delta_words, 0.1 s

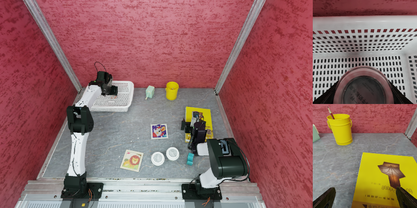R 233 781 502, 4 33 94, 100 -3 -3, 93. L -322 781 749, 5 81 58, 100 -2 -6, 71. Camera 866, 1 78 63, 100 -1 0

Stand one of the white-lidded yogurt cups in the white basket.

R right 0 L left 12 down 10 away 18 tipaway 2 ccw 1 tipleft 1 close 3
